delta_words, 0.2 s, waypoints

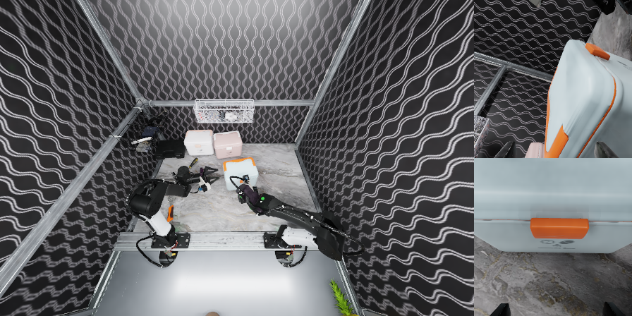R 51 752 360, -16 70 70, 97 0 23, 68. L -126 706 444, 98 2 22, 5 95 -32, 61. Camera 879, 0 78 63, 100 0 0

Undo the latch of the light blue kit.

R up 6 away 10 cw 1 close 1 L right 0 tipaway 0 close 1
